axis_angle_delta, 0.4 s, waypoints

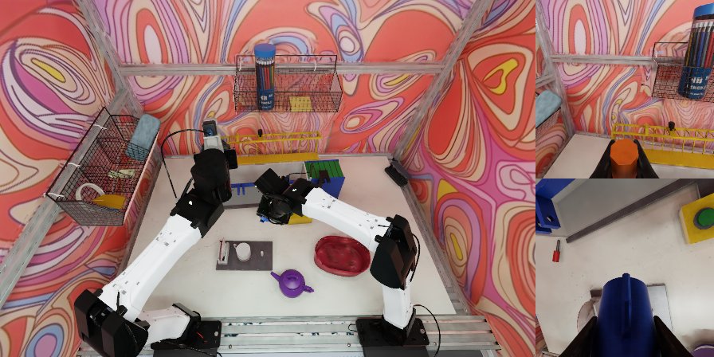R 324 62 171, 35 29 -89, -22 -90 -37, 46. L 397 204 437, 99 17 1, 17 -99 0, 17. Camera -118 65 891, 64 -1 -77, -1 -100 0

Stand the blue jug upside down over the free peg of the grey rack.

right position: -3.9 0.8 -4.5; rotation: -0.14 0.81 -0.57 23.8; gripper: 4.1
left rotation: -0.98 -0.17 0.00 0.1; gripper: 0.0
